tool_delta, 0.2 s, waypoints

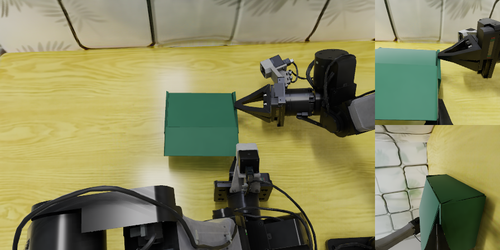R 120 564 310, -96 25 9, 25 97 -3, 0. L 108 570 201, 2 21 98, 100 -6 0, 1. Camera 635, 1 91 42, 100 -1 0

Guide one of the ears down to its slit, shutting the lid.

R500502501499499500500 L504503500500500500499
